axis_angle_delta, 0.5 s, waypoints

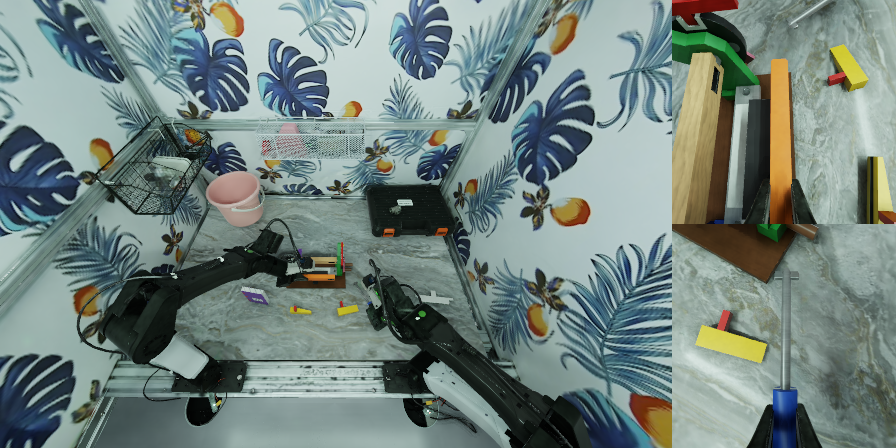R 184 -186 74, 41 27 -87, 51 -86 -2, 16. L 287 47 92, 7 -68 -73, -100 0 -10, 14. Camera -56 -61 808, 63 0 -78, 0 -100 0

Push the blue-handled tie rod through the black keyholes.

right position: -1.4 5.0 4.8; rotation: -0.26 0.16 -0.95 18.4; gripper: 0.0
left position: 0.0 0.0 0.0; gripper: 0.0
